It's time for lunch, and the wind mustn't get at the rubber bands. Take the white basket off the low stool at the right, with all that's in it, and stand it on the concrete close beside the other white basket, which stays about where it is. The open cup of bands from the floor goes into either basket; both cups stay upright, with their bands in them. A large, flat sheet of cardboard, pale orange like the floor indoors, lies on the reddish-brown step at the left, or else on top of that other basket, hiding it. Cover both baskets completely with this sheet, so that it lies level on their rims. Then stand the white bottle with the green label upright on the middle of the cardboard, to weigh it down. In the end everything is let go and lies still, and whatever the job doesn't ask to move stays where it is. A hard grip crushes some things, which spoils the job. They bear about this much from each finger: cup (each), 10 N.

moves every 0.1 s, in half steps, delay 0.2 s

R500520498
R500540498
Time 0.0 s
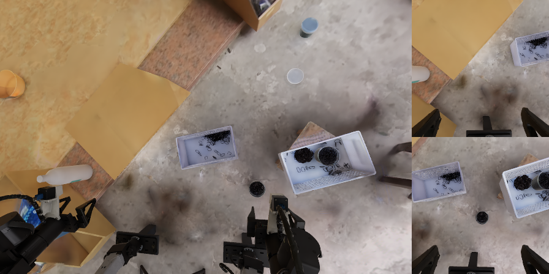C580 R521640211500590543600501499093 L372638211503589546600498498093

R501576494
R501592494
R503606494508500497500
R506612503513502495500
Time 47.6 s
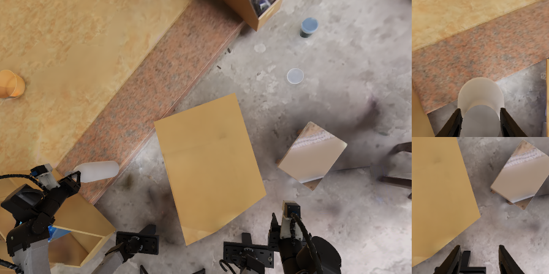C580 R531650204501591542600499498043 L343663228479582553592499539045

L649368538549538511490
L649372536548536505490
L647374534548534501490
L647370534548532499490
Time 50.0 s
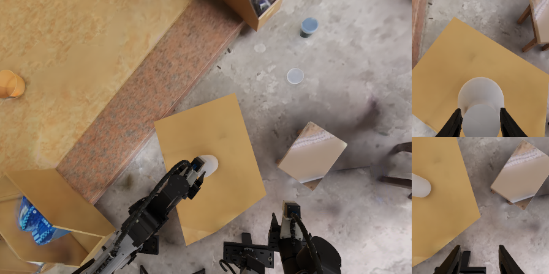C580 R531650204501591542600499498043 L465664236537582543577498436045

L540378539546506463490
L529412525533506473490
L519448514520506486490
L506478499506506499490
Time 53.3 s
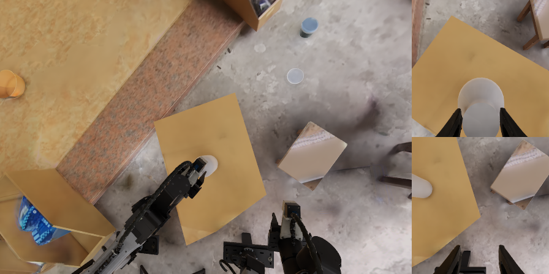C580 R531650204501591542600499498043 L465666236538582543575500434047

L503486508505496494500
L504474515507496491500
L504472515507496491500
L504472515507496491500
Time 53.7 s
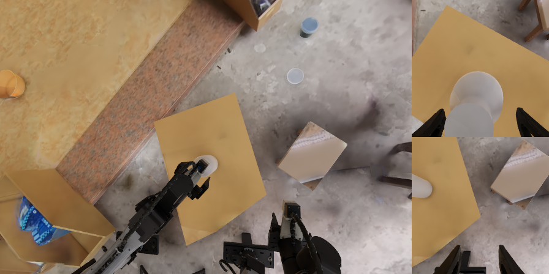C580 R531650204501591542600499498043 L465670234535585540574501433082

L498456504507496491500
L491442493507498493500
L480420478505498494500
L469402467505498494500
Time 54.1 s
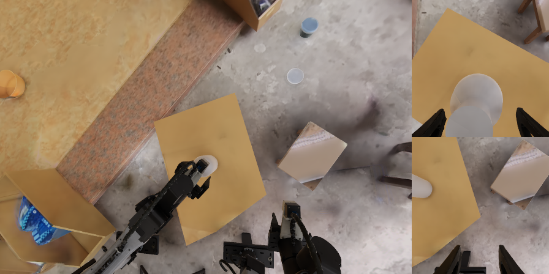C580 R531650204501591542600499498043 L465669234536584541574501433082

L466404464503498494500
L464420464
L471448469
L477468473
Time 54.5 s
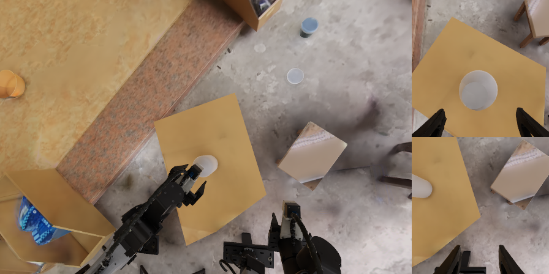C580 R531650204501591542600499498043 L462658231539581543574500433082

L482480482
L485482488
L489478491
L493476491
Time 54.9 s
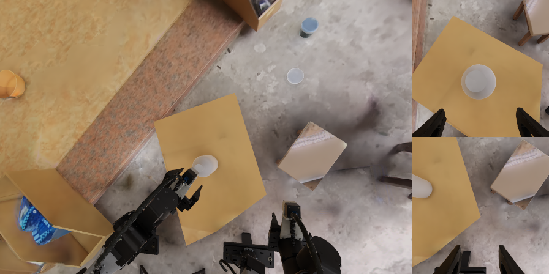C580 R531650204501591542600499498043 L460655229538582542574500433082

L493476493
L493474493
L492476495
L496484496
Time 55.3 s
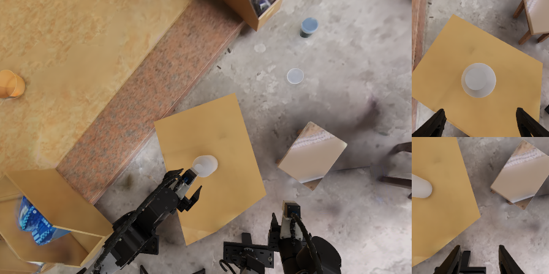C580 R531650204501591542600499498043 L460655228537583542574500433082

L498494498
L500504498
L500506500
L500506502
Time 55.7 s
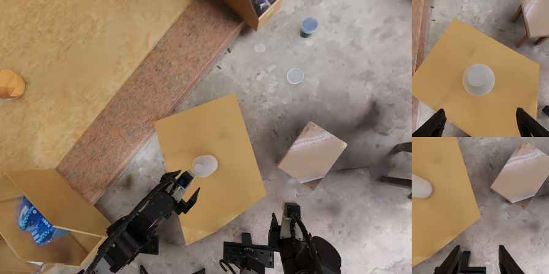C580 R531650204501591542600499498043 L459652227539582543575500434082

L500506502
L502506500
L502506500
L502504500
L500506502
L500504502
L500504502
L502506500
L502504500
L502504500
L500504502
L500504502
L500504502
L502504500
L502504500
L502504500
L500504502
L500504502
L500504500
L502504500
L502504500
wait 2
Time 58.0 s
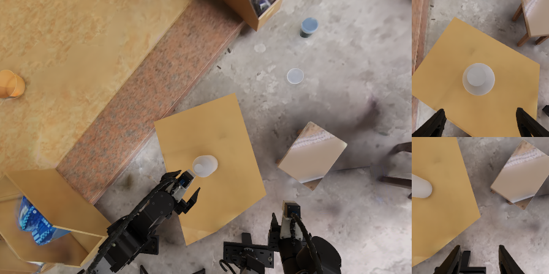C580 R531650204501591542600499498043 L459652227538582543575500434082

done
